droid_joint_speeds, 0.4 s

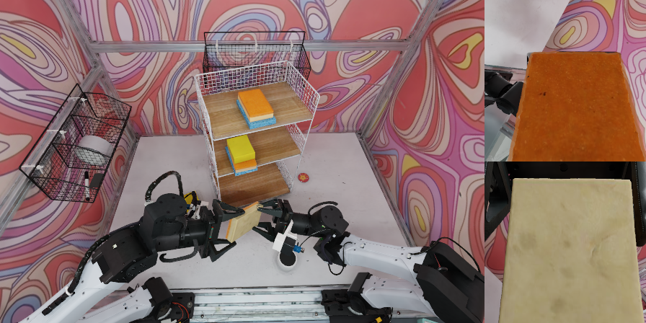R joints 46 71 24 63 -38 -50, 164 18 277, 8 97 21, 49 -22 84, 55. L joints -50 43 56 -39 21 -104, 123 65 307, 26 -88 -41, 50 -24 84, 91. Camera -107 51 857, 62 -1 -78, -2 -100 0

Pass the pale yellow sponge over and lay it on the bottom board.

[0.00, 0.00, 0.00, 0.01, 0.00, 0.00, 0.51, 0.02, 0.02, 0.01, -0.01, 0.03, 0.01, 0.44]
